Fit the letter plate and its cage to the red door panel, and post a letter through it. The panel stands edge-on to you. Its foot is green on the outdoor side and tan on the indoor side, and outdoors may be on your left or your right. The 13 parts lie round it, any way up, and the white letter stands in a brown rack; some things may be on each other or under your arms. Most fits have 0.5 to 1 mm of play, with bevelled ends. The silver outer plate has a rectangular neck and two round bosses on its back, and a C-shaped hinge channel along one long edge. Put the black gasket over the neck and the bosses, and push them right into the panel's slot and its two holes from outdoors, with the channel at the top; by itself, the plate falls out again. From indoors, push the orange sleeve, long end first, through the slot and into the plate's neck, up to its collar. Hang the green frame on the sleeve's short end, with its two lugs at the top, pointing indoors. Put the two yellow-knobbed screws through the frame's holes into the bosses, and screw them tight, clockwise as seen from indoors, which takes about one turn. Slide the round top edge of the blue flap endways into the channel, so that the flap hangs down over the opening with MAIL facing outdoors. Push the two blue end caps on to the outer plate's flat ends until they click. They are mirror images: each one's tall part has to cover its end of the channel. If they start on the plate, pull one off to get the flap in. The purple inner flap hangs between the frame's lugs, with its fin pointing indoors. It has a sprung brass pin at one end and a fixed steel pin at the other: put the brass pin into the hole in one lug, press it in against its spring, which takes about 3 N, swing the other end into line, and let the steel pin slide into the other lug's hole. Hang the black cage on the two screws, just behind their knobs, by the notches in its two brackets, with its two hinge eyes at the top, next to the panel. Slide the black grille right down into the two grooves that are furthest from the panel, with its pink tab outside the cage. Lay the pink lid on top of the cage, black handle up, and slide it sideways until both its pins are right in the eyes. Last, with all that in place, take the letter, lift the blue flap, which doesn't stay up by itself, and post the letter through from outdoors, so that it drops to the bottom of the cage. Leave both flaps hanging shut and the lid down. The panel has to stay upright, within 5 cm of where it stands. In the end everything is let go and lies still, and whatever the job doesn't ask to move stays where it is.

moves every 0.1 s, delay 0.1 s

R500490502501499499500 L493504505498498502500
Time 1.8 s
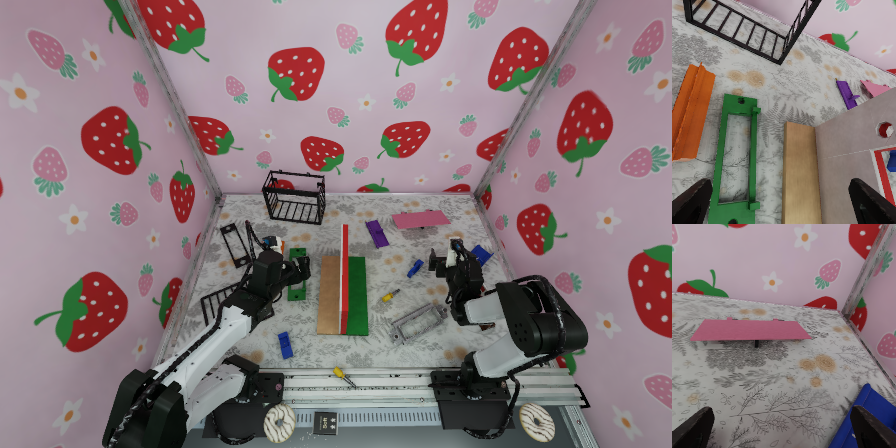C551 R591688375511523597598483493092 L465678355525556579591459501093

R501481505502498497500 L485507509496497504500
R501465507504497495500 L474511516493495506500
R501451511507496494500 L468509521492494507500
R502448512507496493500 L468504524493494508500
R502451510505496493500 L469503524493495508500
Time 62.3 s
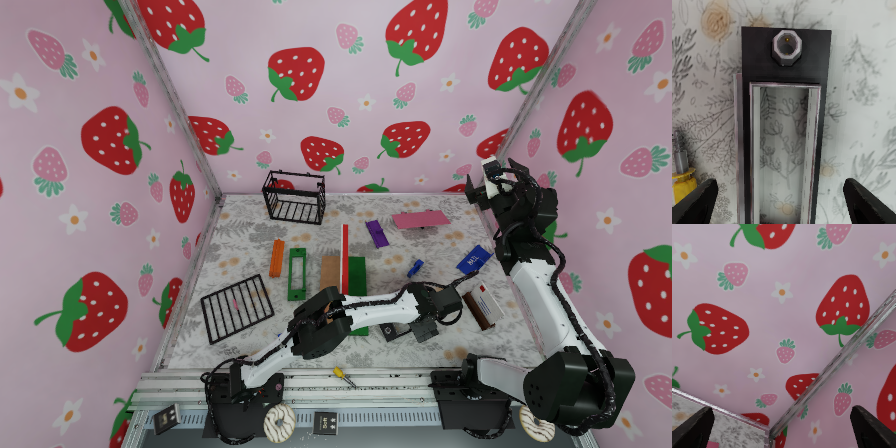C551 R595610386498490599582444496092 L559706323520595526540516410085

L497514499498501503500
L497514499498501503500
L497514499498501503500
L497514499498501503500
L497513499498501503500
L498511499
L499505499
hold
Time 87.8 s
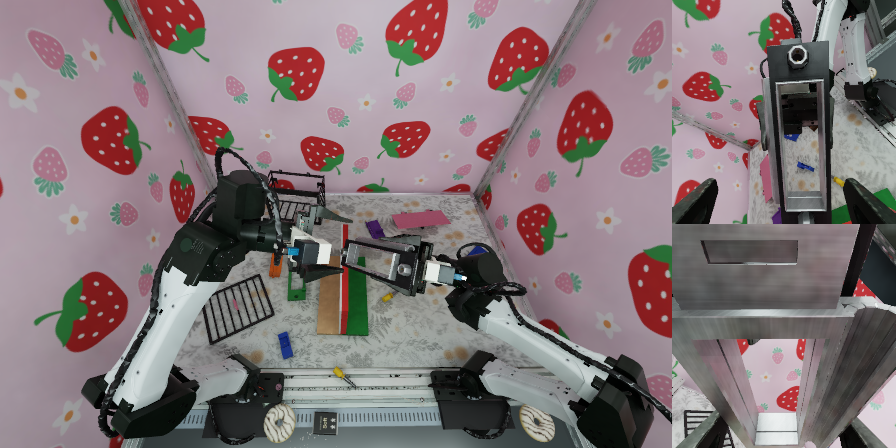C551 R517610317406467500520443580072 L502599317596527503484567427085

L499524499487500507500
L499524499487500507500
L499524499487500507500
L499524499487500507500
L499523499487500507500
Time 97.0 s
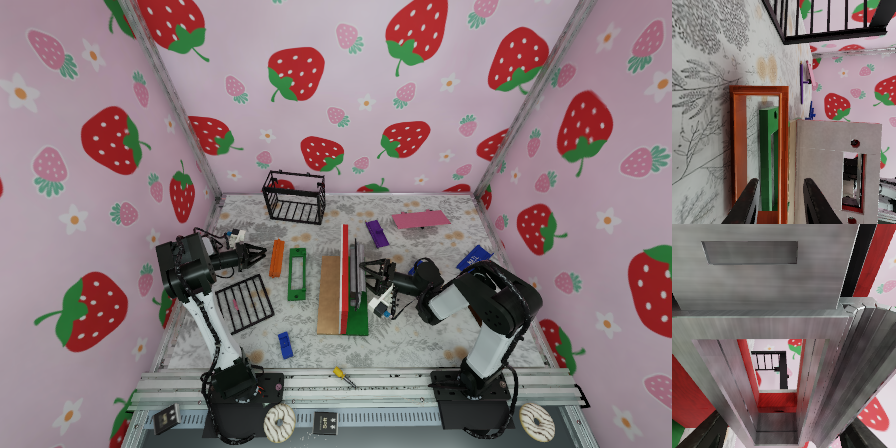C551 R514677346404498528502400500072 L435703379588527539529404501029

L502501497
L502501497
L502501497
L502501497
L501501498
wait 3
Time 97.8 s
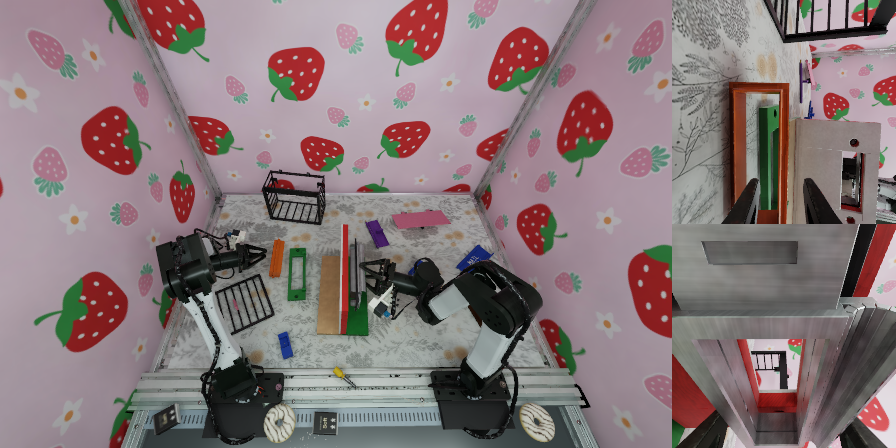C551 R514678346404498528502400500072 L435703378588526539528404501029

R498501501
R497500502
R496500502500500499490
R495499503
R495499503
R496499502
R497500501
R497501501
R497500501
R497500501
R497500501
R497500501
R497500501
R497500501
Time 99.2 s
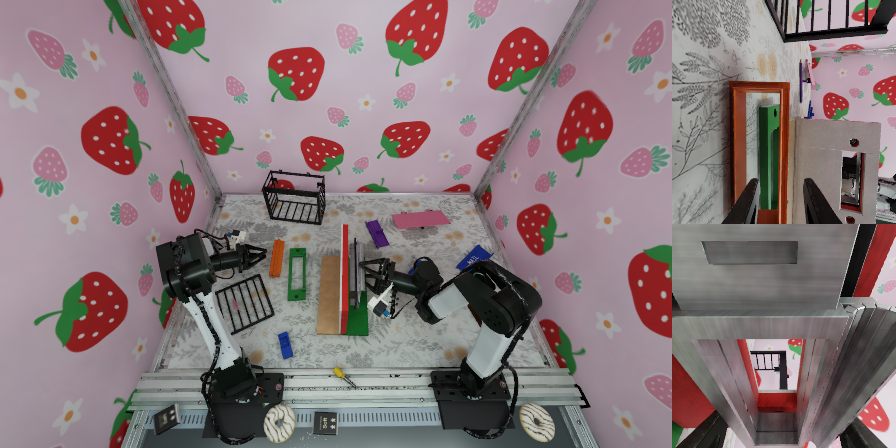C551 R514677347404498528502400500072 L435703378588526539528404502029

R498500501
hold
hold
hold
hold
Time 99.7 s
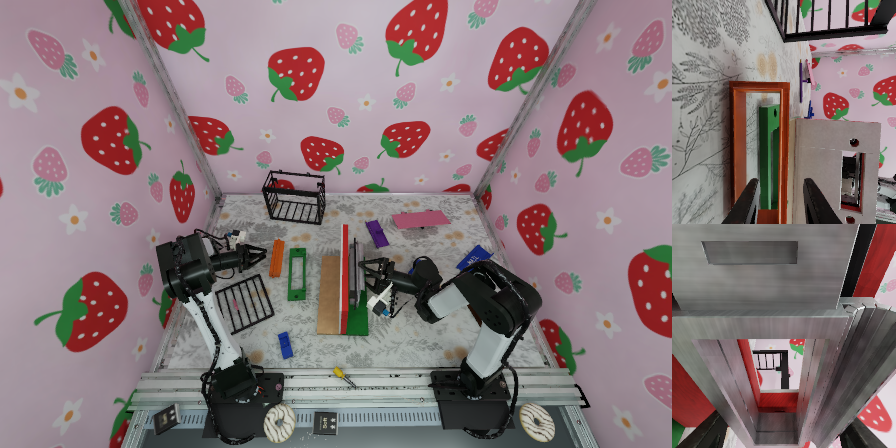C551 R513678348404499528501400500072 L435703378588526539528404502029

R499498500
R499498500
hold
hold
hold
hold
hold
hold
R499498500
R498498499
R498498499
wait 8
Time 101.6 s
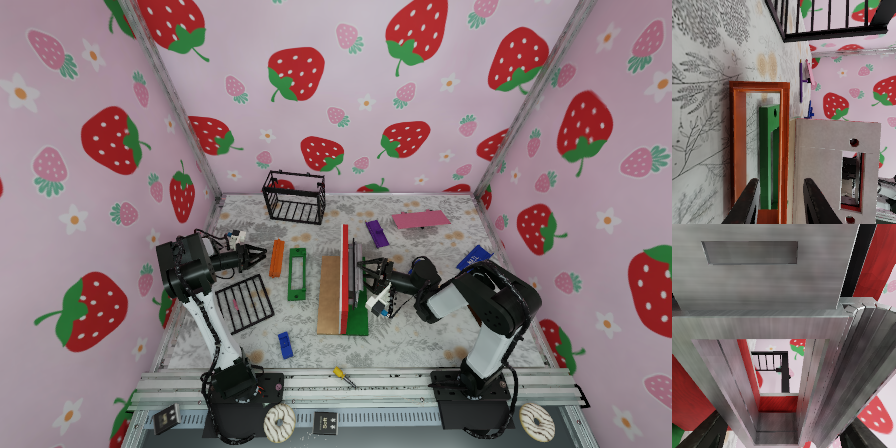C551 R513678347404499528501400500072 L435703378588526539528404502029

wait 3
R499500500
R498500500
R497500501
R496500501
R496501500
R497502500
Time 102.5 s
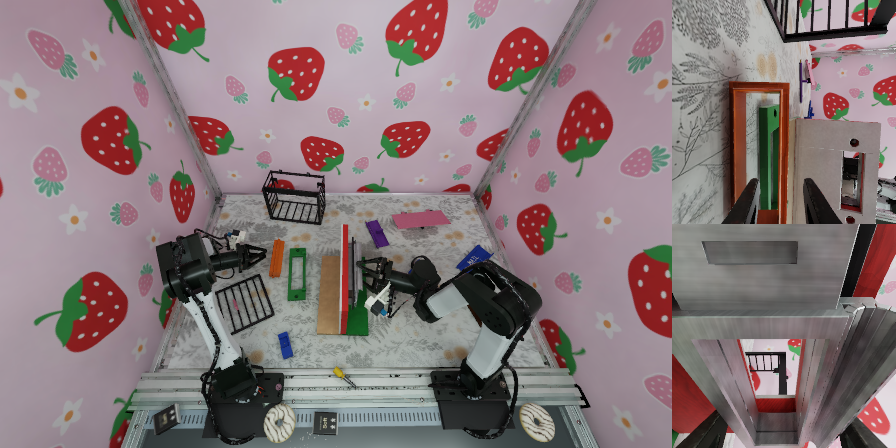C551 R512677347404499528501400499072 L435703378588526539528404501029

R496502500
R496502500
R494501500
R492501501
R493501501
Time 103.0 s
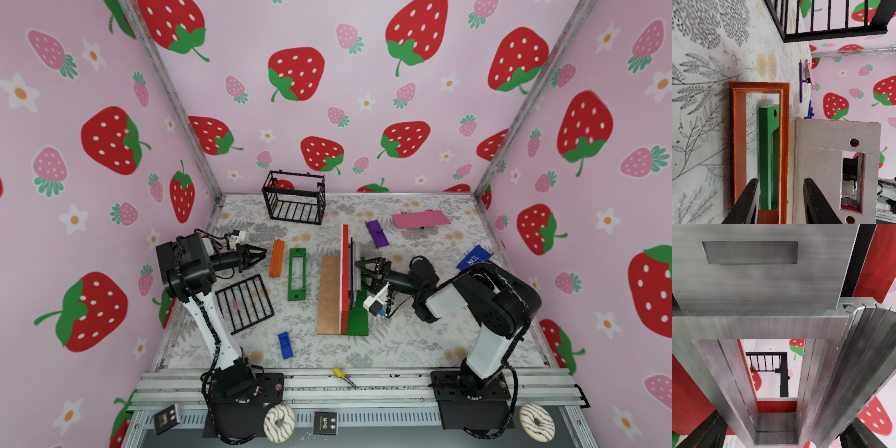C551 R511677347404499528501400500072 L435703378588526539528404501029

R494500501
R497500501
R497500500
R498500500
R498500500
R498500500
R498500500
R498500500
R498500500
R498500500
R498500500
hold
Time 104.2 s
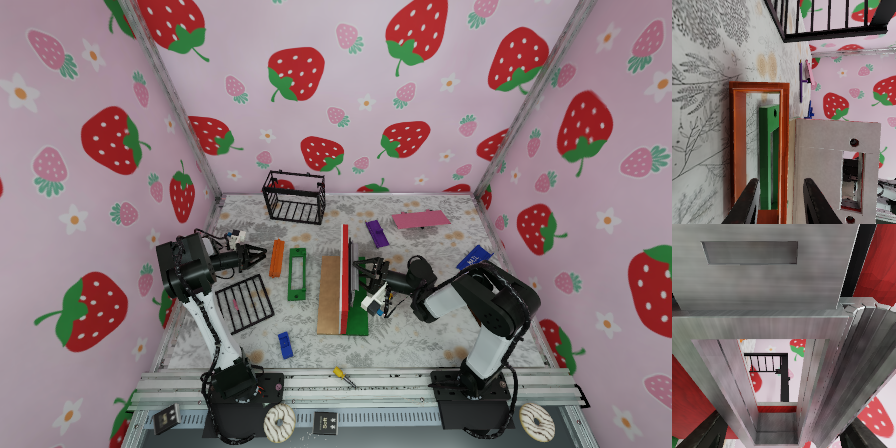C551 R510677347404500529500400500072 L435703378588526539528404501029

hold
hold
hold
hold
hold
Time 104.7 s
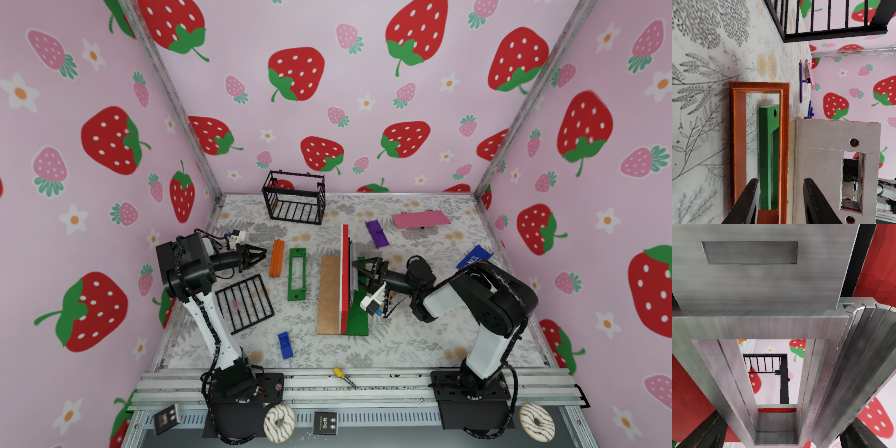C551 R509677347404499528501400500072 L435703378588526539528404501029

R499500498500499500490
R497499496500498500490
R496499496
R495499496501498500490
R496499496
R496499496
R497499497
R498499498
R498499498500499500490
R499500499
hold
R500500500500500500490
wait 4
L503501501
L505502502
L507502502
L510503502
